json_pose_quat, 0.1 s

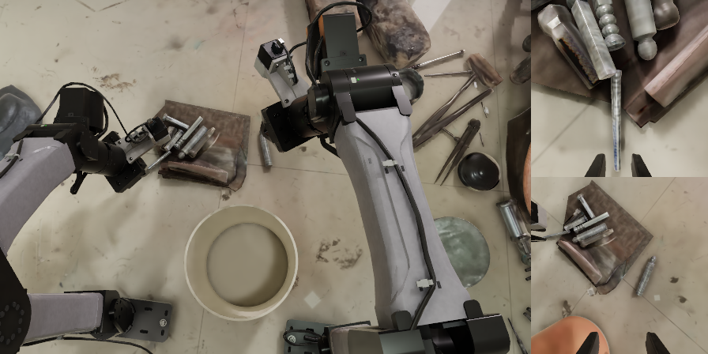R 347 -48 203, 18 45 -88, 63 -74 -25, 36. L 291 222 37, 18 -20 -96, -71 -70 2, 21. Camera 111 -59 749, 26 3 -97, 12 -99 0
{"right": {"position": [0.347, -0.048, 0.203], "rotation": [0.190, -0.918, -0.307, -0.161], "gripper": 0.036}, "left": {"position": [0.291, 0.222, 0.037], "rotation": [0.058, 0.915, -0.380, 0.120], "gripper": 0.021}}

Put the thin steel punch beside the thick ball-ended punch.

{"left": {"position": [0.293, 0.221, 0.028], "rotation": [0.059, 0.915, -0.379, 0.121], "gripper": 0.020}}
